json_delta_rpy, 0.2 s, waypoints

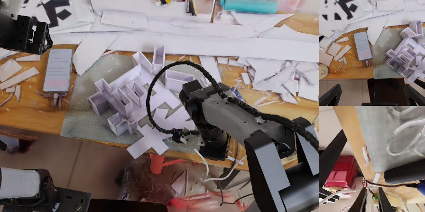R 200 -174 41, -6 -35 -94, 99 -11 -2, 20. L 282 293 304, 45 -2 -89, -1 -100 2, 93. Camera -83 -58 829, 44 8 -89, 18 -98 0

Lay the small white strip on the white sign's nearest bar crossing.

{"right": {"position": {"x": 2.9, "y": -8.5, "z": -7.0}, "rotation": {"roll": 0.0, "pitch": 0.0, "yaw": -0.1}, "grip": 0.20}}
